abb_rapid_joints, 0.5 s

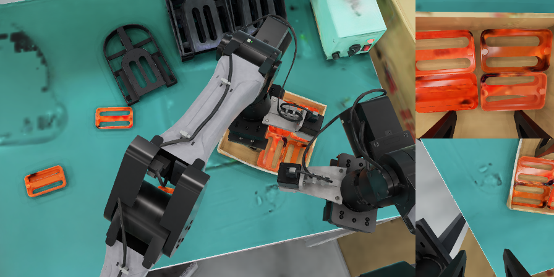R joints 5 61 47 -70 -8 -60, 164 -186 104, 6 16 -99, 91 -41 -1, 45. L joints -42 142 122 -70 18 80, 326 -124 20, -19 -22 -96, -84 54 5, 70. Camera 81 31 822, 30 -6 -95, -21 -98 0
T_ROB_R: MoveAbsJ [5.2,61.4,46.5,-69.9,-8.0,-59.6], vmax, fine, tool0;
T_ROB_R: g_MoveTo 44.9;
T_ROB_L: MoveAbsJ [-41.6,141.7,122.1,-69.6,17.7,80.0], vmax, fine, tool0;
T_ROB_L: g_MoveTo 69.8;

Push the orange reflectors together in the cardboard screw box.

T_ROB_R: g_MoveTo 44.1;
T_ROB_L: MoveAbsJ [-42.1,142.1,123.3,-68.4,17.1,79.4], vmax, fine, tool0;
T_ROB_L: g_MoveTo 69.6;
